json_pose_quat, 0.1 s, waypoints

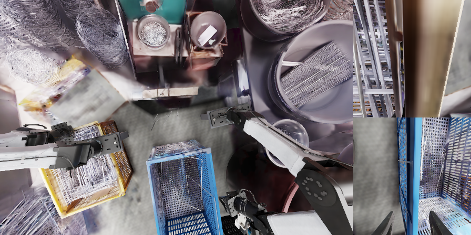R -392 -204 -19, -18 28 -94, 6 96 27, 50. L 102 513 -179, 11 12 -99, 99 10 12, 14. Camera 55 1 554, -2 -10 -99, -22 -97 10
{"right": {"position": [-0.392, -0.204, -0.019], "rotation": [0.094, -0.018, -0.986, -0.139], "gripper": 0.050}, "left": {"position": [0.102, 0.513, -0.179], "rotation": [0.001, -0.667, -0.741, -0.082], "gripper": 0.014}}

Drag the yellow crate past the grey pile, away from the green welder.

{"left": {"position": [0.072, 0.505, -0.174], "rotation": [0.029, -0.646, -0.760, -0.058], "gripper": 0.000}}
